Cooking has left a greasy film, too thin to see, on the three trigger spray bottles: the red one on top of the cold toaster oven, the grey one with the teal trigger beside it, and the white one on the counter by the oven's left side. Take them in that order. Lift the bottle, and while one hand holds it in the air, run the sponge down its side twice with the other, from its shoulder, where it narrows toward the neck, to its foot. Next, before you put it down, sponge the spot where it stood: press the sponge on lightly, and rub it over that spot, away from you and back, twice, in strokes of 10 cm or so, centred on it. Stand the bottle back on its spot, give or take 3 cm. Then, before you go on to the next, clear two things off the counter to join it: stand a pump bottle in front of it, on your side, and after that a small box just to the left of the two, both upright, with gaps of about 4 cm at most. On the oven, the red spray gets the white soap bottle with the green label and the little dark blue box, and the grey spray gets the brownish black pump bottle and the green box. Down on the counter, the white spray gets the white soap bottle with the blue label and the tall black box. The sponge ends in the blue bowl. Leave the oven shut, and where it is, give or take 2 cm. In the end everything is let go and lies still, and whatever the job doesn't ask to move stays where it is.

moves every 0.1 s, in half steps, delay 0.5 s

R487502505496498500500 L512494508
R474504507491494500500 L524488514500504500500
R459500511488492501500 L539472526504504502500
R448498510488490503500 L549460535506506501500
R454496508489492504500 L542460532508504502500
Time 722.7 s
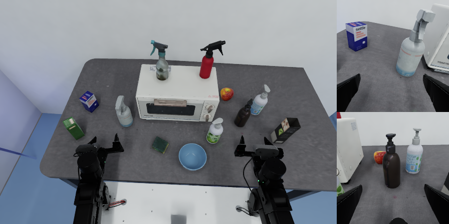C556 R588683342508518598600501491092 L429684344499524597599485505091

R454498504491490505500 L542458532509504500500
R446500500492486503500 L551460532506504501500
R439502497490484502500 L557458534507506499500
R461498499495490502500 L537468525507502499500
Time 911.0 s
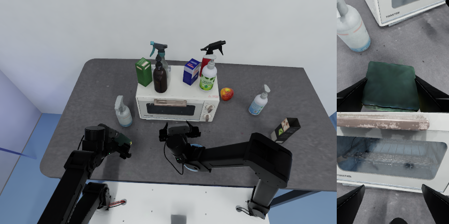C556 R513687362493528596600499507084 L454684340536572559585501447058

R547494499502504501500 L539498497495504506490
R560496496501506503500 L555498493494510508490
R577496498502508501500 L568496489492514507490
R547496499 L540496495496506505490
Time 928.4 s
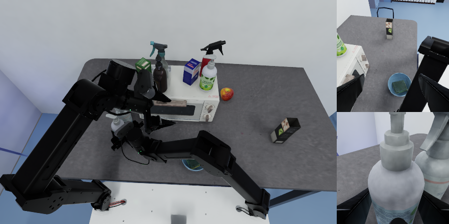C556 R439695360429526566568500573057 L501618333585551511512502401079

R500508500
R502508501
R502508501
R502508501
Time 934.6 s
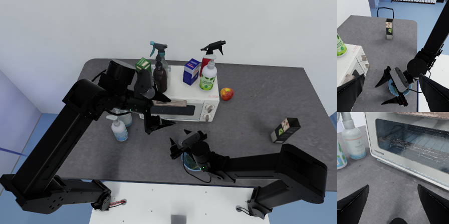C556 R512688348451532581586500552072 L501618333585551511512502401079

R564500496501508498505
R576500495503510499500
R549502495
R549502495501506498500
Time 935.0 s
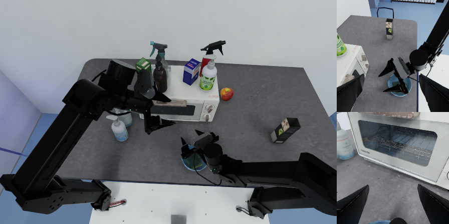C556 R522687347456531584589500546072 L501618333585551511512502401079

R563500495500508500500
R578500496498510499500
R550504493
R548506492497504496500
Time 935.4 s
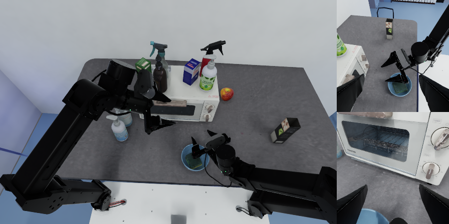C556 R536687347461529588591500540077 L501618333585551511512502401079

R562504492499506497500
R574502494499508497500
R546506493
R546506493497502496500
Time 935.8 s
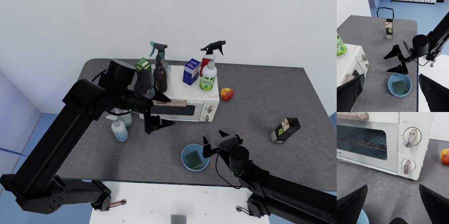C556 R548686347467529590594501535077 L501618333585551511512502401079

R560500491499506497500
R571500492499508497500
R539506493
R539502493498500499500
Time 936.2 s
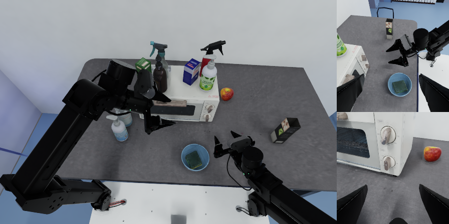C556 R559686346472529592596500529077 L501618333585551511512502401079

R556496494500504500500
R561494494501506498500
R556490494501504498500
R561488494501504498500
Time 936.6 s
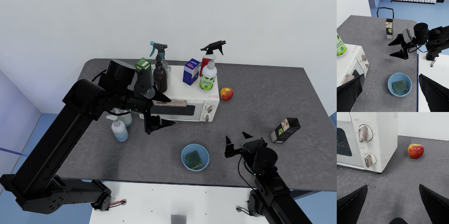C556 R572686346479530593597499523077 L501618333585551511512502401079

R565490494501504498500
R536490495
R537486498504500495500
R555486498504504495500
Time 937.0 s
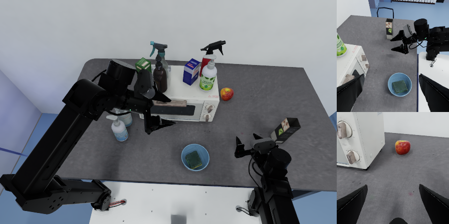C556 R584686345485531594599500516077 L501618333585551511512502401079

R569486496504508497500
R543484499504502495500
R543484499504502495500
R557486497504506497500
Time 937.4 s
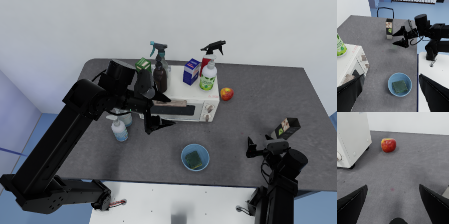C556 R595685344489532594599501512077 L501618333585551511512502401079

R566486497502508496500
R543486499503504495500
R536488500504502495500
R537490498504502497500
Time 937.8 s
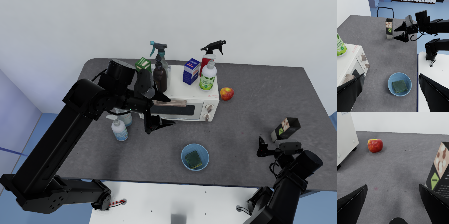C556 R607685343495532595600501505077 L501618333585551511512502401079

R536488500502502496500
R527488500502502496500
R521490499
R510492498
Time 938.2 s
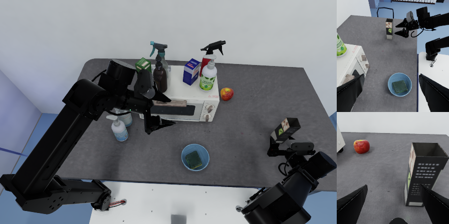C556 R618684342501532595600500499077 L501618333585551511512502401079

R506492501503500499500
R509492500
R513492500
R512490499503500499500
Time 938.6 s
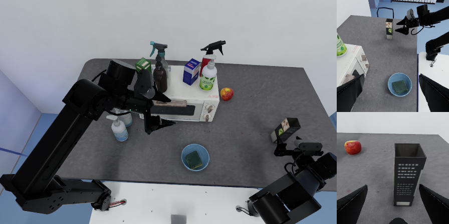C556 R625683342504532595600500496077 L501618333585551511512502401079

R511490501
R506492501
R502492501
R497492501
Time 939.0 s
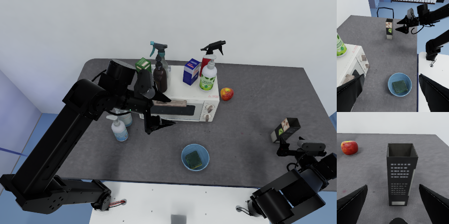C556 R628683341505532594600500494077 L501618333585551511512502401079

R497492501
R496494500
R496494500
R497496501
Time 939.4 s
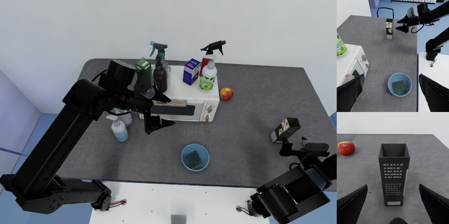C556 R629683341506532595600500494077 L501618333585551511512502401079

hold
hold
hold
R499504515500502500500
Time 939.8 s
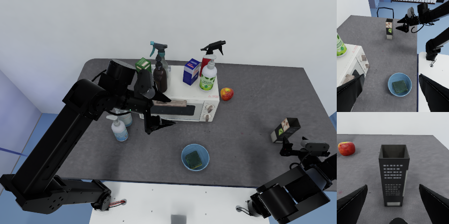C556 R629682341505531595600499495077 L501618333585551511512502401079

R500510531
R506518543500506500500
R508522548500508500500
R508518551500508500500
R512516548500508500500
R512508530501506498500
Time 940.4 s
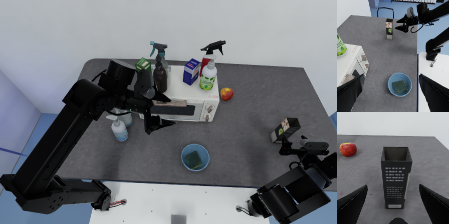C556 R628683344504531595600499496077 L501618333585551511512502401079

R512502521501506498500
R509504522
R508504515500504500460
R507502504501504498460
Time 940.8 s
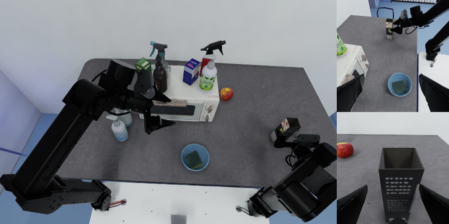C556 R628687355505532595600500494077 L501618333585551511512502401079

R506500501501504498460
R504500500500504500460
R504500500500504500460
R504502500500502500460
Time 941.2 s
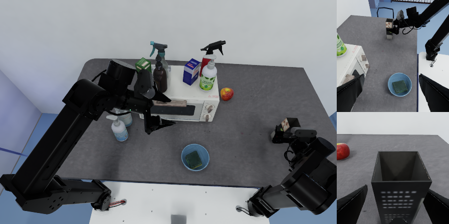C556 R629688358506532595600500494056 L501618333585551511512502401079

R503488499
R503476499
R496462500
R491456500
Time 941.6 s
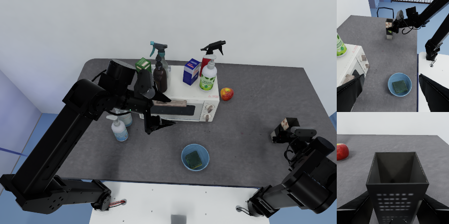C556 R629688358507532595600500493049 L501618333585551511512502401079

R493472501
R497490501
hold
R501496503
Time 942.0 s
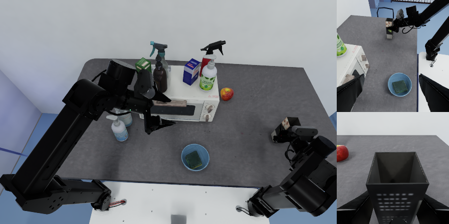C556 R630685357508532594600499492049 L501618333585551511512502401079

R501494503
R501494503
R501494503
R499496502
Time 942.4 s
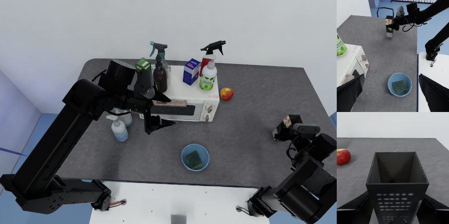C556 R629682357507532594600500492049 L501618333585551511512502401079

R499496502
hold
R482498500501496498490
R465498499501492498490
R442504496500488500490
R429510494499486502490
R438510494498490504490
R440510495496492503490
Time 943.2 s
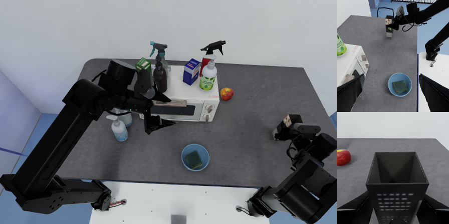C556 R627680358506531595600499494049 L501618333585551511512502401079

R434508494496490503490
R425510494496488503490
R453510495496494503490
R454510493496494503490
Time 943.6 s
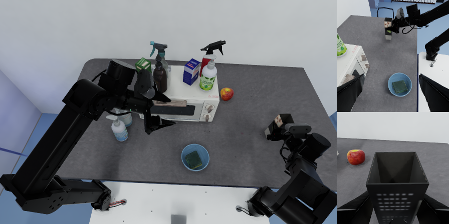C556 R615680358498530595600498502049 L501618333585551511512502401079

R441510493497492501490
R424510492497488501490
R454510493497494501490
R456508494496494503490
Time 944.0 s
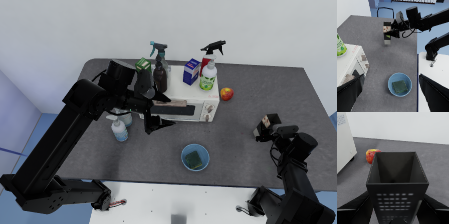C556 R603680358490530595599499511049 L501618333585551511512502401079

R443508494497492501490
R427508491497490501490
R457508492
R461508494497496501490
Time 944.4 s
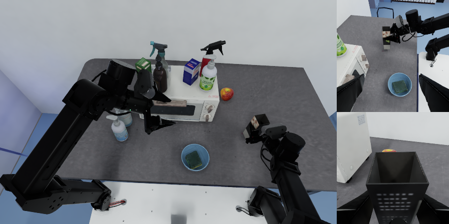C556 R591680357483530594598499518049 L501618333585551511512502401079

R446508496497494501490
R429504494497490501490
R459500498
R461498503500498500490
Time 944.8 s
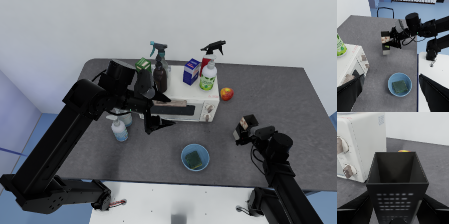C556 R578680356476530592597499525049 L501618333585551511512502401079

R445496507503494499490
R430492506504490502490
R459490507
R459488511504498500490
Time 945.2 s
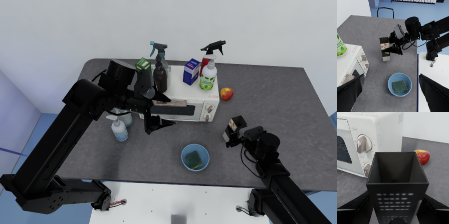C556 R567681355470532590595500532049 L501618333585551511512502401079

R444490515503494499490
R429490517504490502490
R458490513504496502490
R459488511504496502490
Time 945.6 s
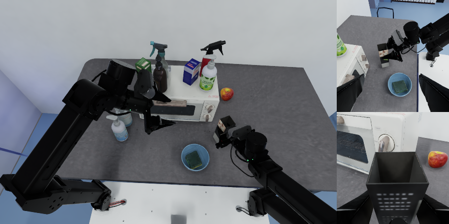C556 R554682355464533587592500538049 L501618333585551511512502401079

R443490512504492502490
R427490513504488502490
R454490511504492502490
R456488508504492502490
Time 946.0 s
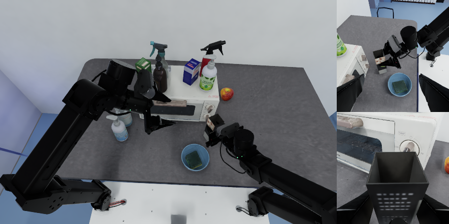C556 R544682357458533585589500545049 L501618333585551511512502401079

R440490504502488501490
R426490502502484501490
R454492502502490501490
R454494498502490501490
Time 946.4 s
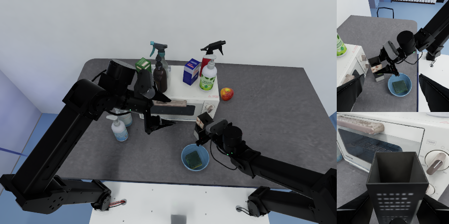C556 R531681359451532581586500551049 L501618333585551511512502401079

R439494492503486499490
R425492490503480499490
R453494495502488501490
R453500492502486501490
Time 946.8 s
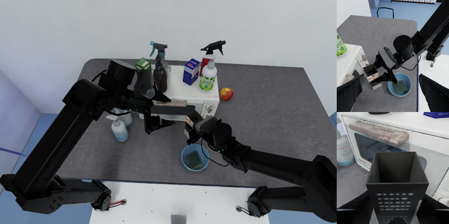C556 R520680359444532576581500559049 L501618333585551511512502401079

R443506490503484499490
R438504485503482499490
R461500492503488499490
R475512497503492499490
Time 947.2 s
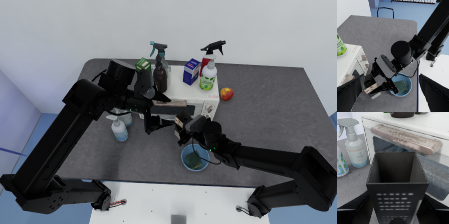C556 R509679357437532571575500567049 L501618333585551511512502401079

R479522497
R480524495502494501490
R484518497
R492510498
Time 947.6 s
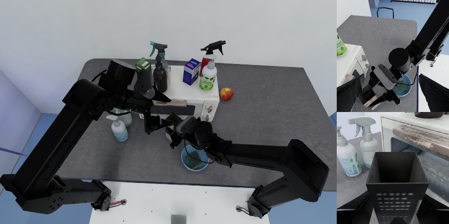C556 R499680355430532564568500573049 L501618333585551511512502401079

R498512499
R502516501
R503522499
R503520499
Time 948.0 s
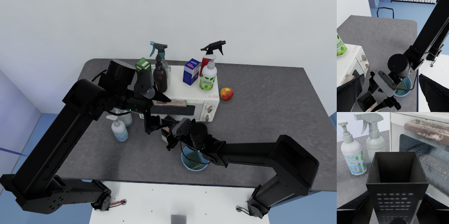C556 R495684355428531562566500576049 L501618333585551511512502401079

R502518501
R502514501
R502510501
R502504501
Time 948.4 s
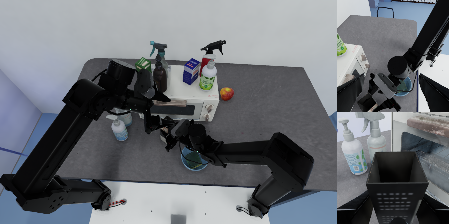C556 R495686354428531562565500576049 L501618333585551511512502401079

R503504499
R503506499
R504506500
R502504501
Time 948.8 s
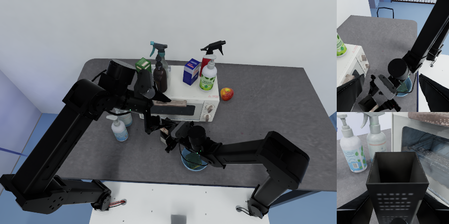C556 R494688355428531562565500576049 L501618333585551511512502401079

R502504501
R502504501
R503504499
R503504499
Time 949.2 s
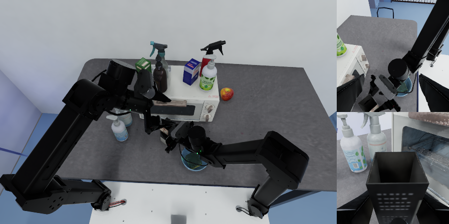C556 R494688354428531562565500576048 L501618333585551511512502401079

R502504501
R502504501
hold
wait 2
R500502500499500497514
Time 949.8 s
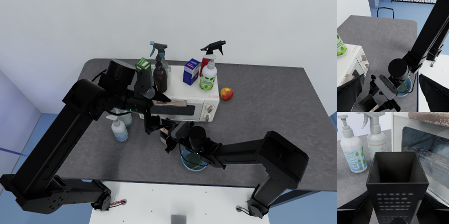C556 R495688354428530562565500576048 L501618333585551511512502401079

R501502498499500497514
R503504499499500497511
R500498500
R498496499
R498496499
hold
L497510501501496498500
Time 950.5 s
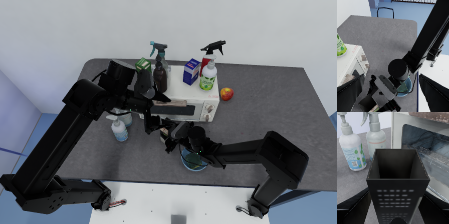C556 R495689354428532562565499576061 L501618333585551511512502401079

L496522503500492496500
L493542510501482494500
L489558517502476492500
R508496493 L489564519504472491500
R519492485 L489562519505472489500
R521494484 L490550520505474489500
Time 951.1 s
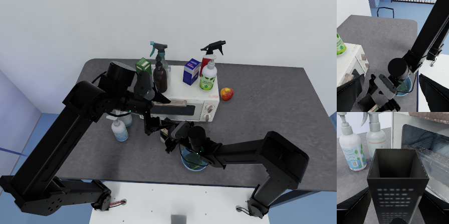C556 R495689354428532562565499576061 L500621333585550512513501401079

R524496478 L490550520507474490500
R529494472 L490556520507472490500
R528492474 L489552517504474491500
R535492479 L489550519505474489500
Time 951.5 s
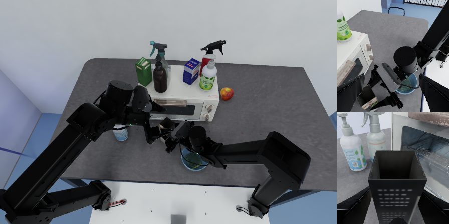C556 R497687353428531562565499576061 L497637335584547527531501405079

R541492480498504499500 L489554519507472490500
R540492482 L489550517507472490500
R553492488498510499500 L489548519507472490500
R570490494498514499500 L488550521507472490500
